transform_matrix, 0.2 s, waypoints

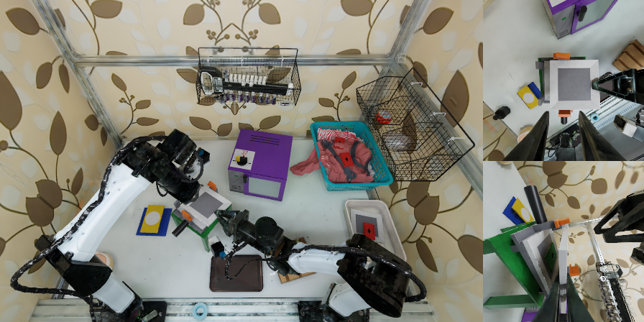R 244 39 192, 57 82 -7, 22 -7 97, 8. L 269 119 276, 23 -16 -96, -60 -80 -1, 40. Camera -123 -40 907, 63 1 -78, 0 -100 -1
right matrix: -0.793 0.219 0.568 0.244 0.567 -0.072 0.820 0.039 0.221 0.973 -0.067 0.192; gripper: 0.008
left matrix: 0.764 -0.602 0.232 0.269 -0.579 -0.798 -0.165 0.119 0.284 -0.008 -0.959 0.276; gripper: 0.040

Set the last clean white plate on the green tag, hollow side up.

right matrix: -0.809 0.059 0.585 0.242 0.588 0.053 0.807 0.035 0.017 0.997 -0.077 0.171; gripper: 0.000
left matrix: 0.764 -0.603 0.232 0.269 -0.580 -0.798 -0.165 0.119 0.284 -0.009 -0.959 0.276
